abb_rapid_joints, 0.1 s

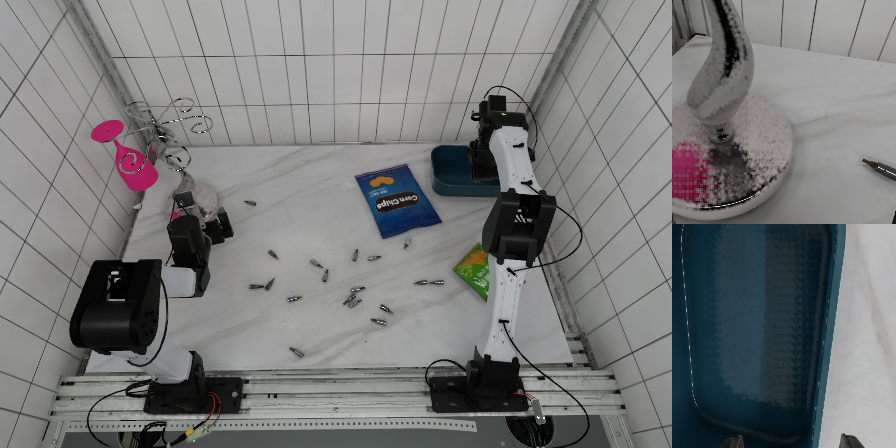R joints -7 137 135 -70 8 83, 529 -385 116, 29 -17 -94, -96 -1 -29, 41. L joints 1 90 25 46 -9 -8, 406 333 104, 93 16 -32, 20 -98 8, 92. Camera -175 -3 909, 57 0 -82, 0 -100 -1
T_ROB_R: MoveAbsJ [-6.9,137.2,135.2,-69.9,7.6,83.0], vmax, fine, tool0;
T_ROB_R: g_MoveTo 40.8;
T_ROB_L: MoveAbsJ [0.8,90.4,25.2,46.0,-8.9,-7.8], vmax, fine, tool0;
T_ROB_L: g_MoveTo 91.6;

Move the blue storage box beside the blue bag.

T_ROB_R: MoveAbsJ [-8.3,138.7,137.0,-72.2,5.3,65.8], vmax, fine, tool0;
T_ROB_R: g_MoveTo 40.0;
